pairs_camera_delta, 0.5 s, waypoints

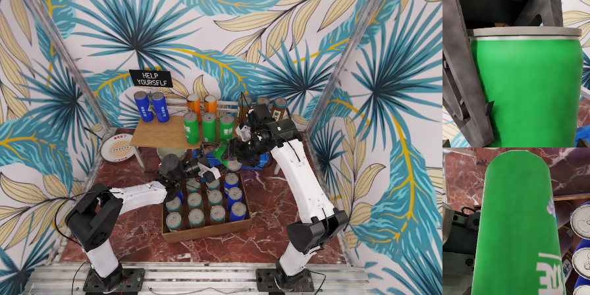R 32 44 709, -57 36 74, 82 31 48, 56. L 10 26 743, 92 -38 5, 32 84 44, 86. Camera 896, 2 -63 -78

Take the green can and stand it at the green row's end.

R: position x=-1 y=+0 z=+1 rotation rx=+0.0 ry=+0.1 rz=+0.0 grip=-13 | L: position x=+6 y=-1 z=+11 rotation rx=-1.2 ry=-1.5 rz=-0.2 grip=-42
